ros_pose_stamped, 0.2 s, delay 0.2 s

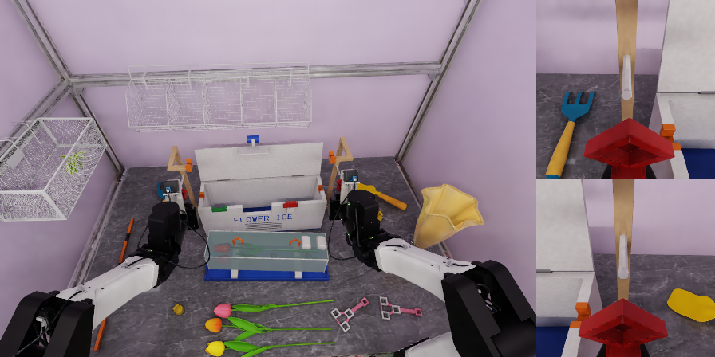R 439 -222 173, 95 1 -32, 1 -100 1, 15. L 430 233 172, 95 2 -33, 2 -100 -1, 15. Camera -62 11 809, 67 -3 -74, -5 -100 -1
right_pose: {position: {x: 0.4394, y: -0.2225, z: 0.1725}, orientation: {x: 0.813, y: 0.008, z: 0.582, w: 0.001}}
right_gripper: {position: 0.0150}
left_pose: {position: {x: 0.4304, y: 0.2331, z: 0.1724}, orientation: {x: -0.814, y: -0.007, z: -0.581, w: 0.010}}
left_gripper: {position: 0.0148}

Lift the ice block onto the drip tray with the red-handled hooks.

right_pose: {position: {x: 0.4422, y: -0.2215, z: 0.1777}, orientation: {x: 0.808, y: 0.007, z: 0.589, w: -0.002}}
right_gripper: {position: 0.0000}
left_pose: {position: {x: 0.4326, y: 0.2318, z: 0.1769}, orientation: {x: -0.811, y: -0.006, z: -0.586, w: 0.005}}
left_gripper: {position: 0.0000}
